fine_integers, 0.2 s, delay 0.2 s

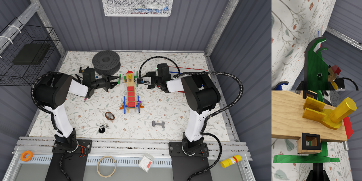R 403 -56 83, 48 75 -46, 70 -1 72, 13. L 388 94 86, 47 -84 -28, 49 -1 87, 32. Camera -189 -47 818, 56 3 -83, 3 -100 -1
40311,-5638,8270,-14976,-21897,-16204,1323,38775,9391,8592,16480,8467,559,3235

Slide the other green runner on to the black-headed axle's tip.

40298,-5627,8276,-14960,-21918,-16183,0,38727,9396,8484,16502,8512,515,0
